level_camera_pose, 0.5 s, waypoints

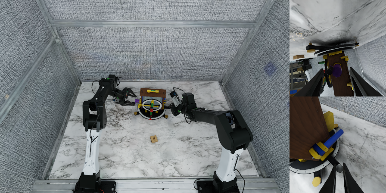R 175 823 588, -46 62 63, 81 -1 59, 16. L -71 796 613, 82 57 -1, 13 -18 98, 61. Camera 885, 0 78 63, 100 0 0
R544706397454562563581499559016 L482699403582557499513482598061

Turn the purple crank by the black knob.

R544706396455564562581500559015 L482699403582557498513484598061
